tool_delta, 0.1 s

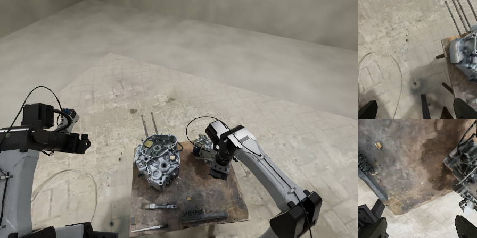R 171 695 310, -2 100 6, 33 -5 94, 84. L -377 585 353, 3 88 47, 100 1 -8, 92. Camera 893, 1 78 63, 100 -2 0

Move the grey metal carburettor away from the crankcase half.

R506566490494505519501 L500500500
